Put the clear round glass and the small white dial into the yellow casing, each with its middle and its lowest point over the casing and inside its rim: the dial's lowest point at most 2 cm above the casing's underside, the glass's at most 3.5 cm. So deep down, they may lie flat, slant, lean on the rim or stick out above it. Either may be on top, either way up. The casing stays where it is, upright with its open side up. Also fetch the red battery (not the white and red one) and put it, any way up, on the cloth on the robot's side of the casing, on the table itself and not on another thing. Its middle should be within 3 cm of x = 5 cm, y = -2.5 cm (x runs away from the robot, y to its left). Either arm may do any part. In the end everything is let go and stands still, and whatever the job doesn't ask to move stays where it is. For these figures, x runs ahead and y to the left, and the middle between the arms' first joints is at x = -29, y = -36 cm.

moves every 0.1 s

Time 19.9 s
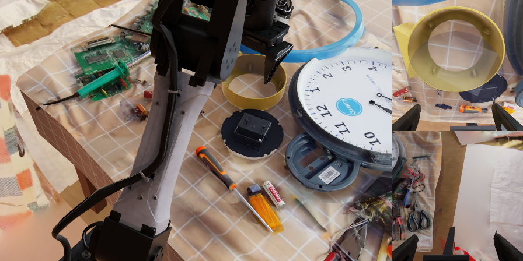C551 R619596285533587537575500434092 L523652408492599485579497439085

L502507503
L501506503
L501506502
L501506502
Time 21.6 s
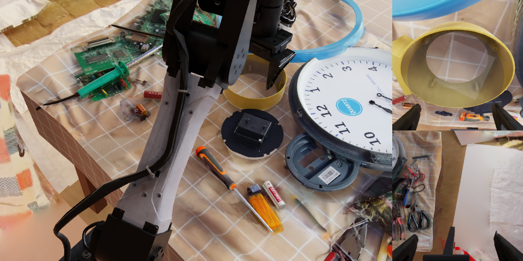C551 R619596285533587537575500434092 L525658411488598484579500439085

L500509499497500502500
L500509498497500502500
L499506497497500501500
L499502497
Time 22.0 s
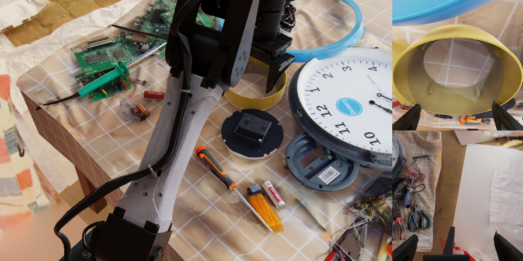C551 R619596285533587537575500434092 L525661411487597482579500439085

L499500498
L499500497
L499501497
L499501497
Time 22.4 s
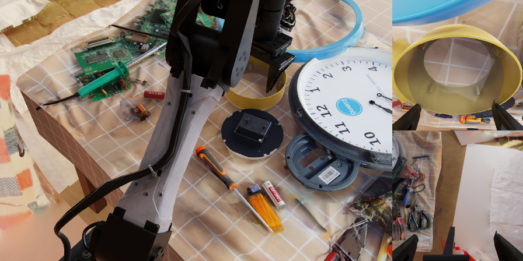C551 R619596285533587537575500434092 L525661411487597482579500439085

L499501497
hold
hold
hold
L500500499499500500514
